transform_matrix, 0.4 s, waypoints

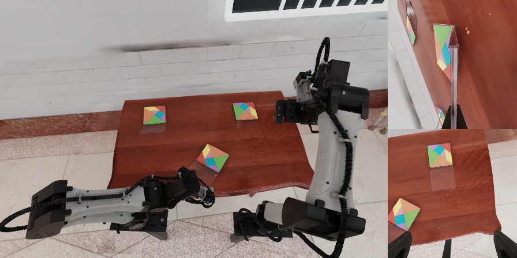R 279 -278 310, 49 0 -87, -2 -100 -1, 94. L 161 32 83, 70 -37 -61, -53 30 -79, 2. Camera -117 11 831, 54 3 -84, 4 -100 -1
right matrix: 0.872 -0.022 0.489 0.279 -0.027 -1.000 0.002 -0.278 0.489 -0.015 -0.872 0.310; gripper: 0.094
left matrix: -0.475 -0.534 0.699 0.161 -0.880 0.300 -0.368 0.032 -0.014 -0.790 -0.613 0.083; gripper: 0.002

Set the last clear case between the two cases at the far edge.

right matrix: 0.872 -0.022 0.490 0.279 -0.027 -1.000 0.002 -0.278 0.490 -0.015 -0.872 0.310
left matrix: -0.447 -0.455 0.770 0.167 -0.894 0.230 -0.383 0.032 -0.003 -0.860 -0.510 0.120; gripper: 0.000
